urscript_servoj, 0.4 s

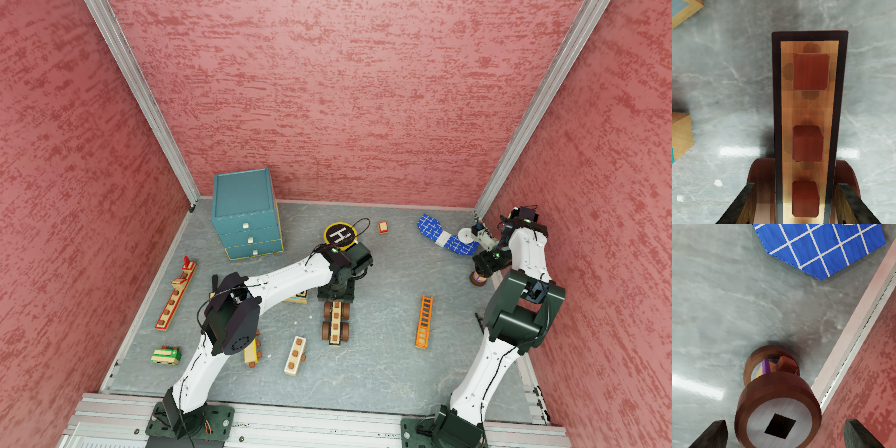R joints -25 127 111 -61 -4 -51, 444 -498 91, 22 -5 -97, 44 -89 14, 71. L joints -49 130 112 -66 -8 -48, 325 -31 66, 16 0 -99, 0 -100 0, 49. Camera -78 -48 896, 63 3 -77, 6 -100 1
servoj([-0.4366, 2.2109, 1.9353, -1.0692, -0.0696, -0.8894]) # right
rq_move(62) # right
servoj([-0.8475, 2.2647, 1.9526, -1.1436, -0.1331, -0.8403]) # left
rq_move(122) # left

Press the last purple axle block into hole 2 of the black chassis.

servoj([-0.4347, 2.2171, 1.9023, -1.0398, -0.0696, -0.8860]) # right
rq_move(65) # right
servoj([-0.8450, 2.2769, 1.9487, -1.1193, -0.1323, -0.8380]) # left
rq_move(120) # left
